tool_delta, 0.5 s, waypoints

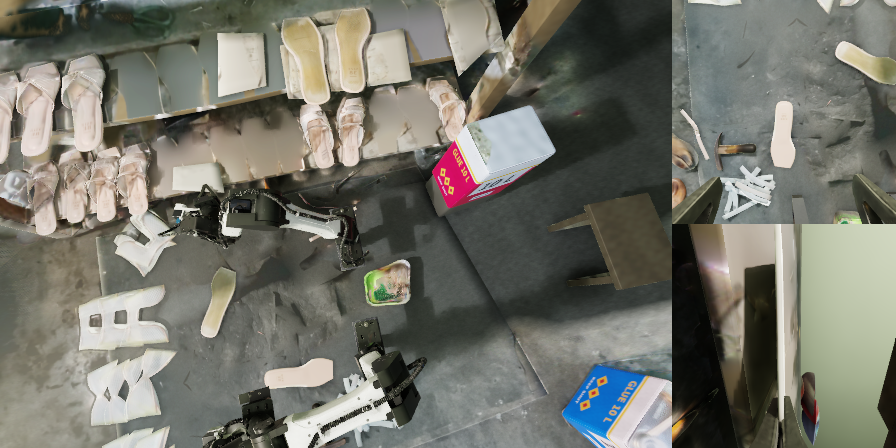R -435 1058 385, -33 21 92, -4 -98 21, 3. L -193 881 -255, -36 93 -4, -19 -3 98, 94. Camera 1294, 0 97 24, 100 0 0

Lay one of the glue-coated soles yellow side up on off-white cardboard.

R502519495500500500498 L458484663503490503500
